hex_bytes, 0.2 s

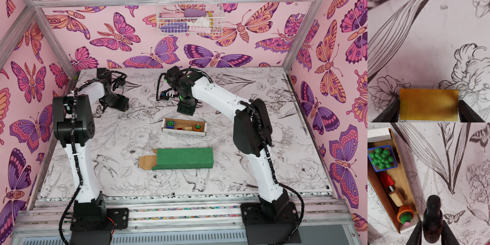R 21 760 566, 5 94 34, 28 -34 90, 21. L -308 863 656, 11 93 35, 95 1 -31, 71. Camera 877, 0 84 54, 100 0 0

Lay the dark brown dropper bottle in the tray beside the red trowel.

8257BC8348397BB790D4F8008008008008008004D9
